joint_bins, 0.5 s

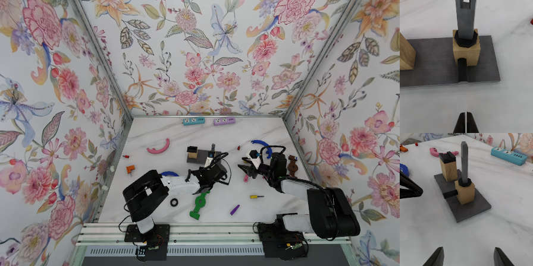R joints 4 78 22 26 -48 -23, 306 -161 110, 54 77 -34, 82 -57 0, 47. L joints -58 99 53 -6 -33 -36, 294 7 74, 75 -15 -65, -18 -98 2, 0. Camera -128 70 892, 63 -1 -77, -1 -100 0

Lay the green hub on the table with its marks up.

128 128 128 128 128 128 131 107 91 96 111 133 120 0
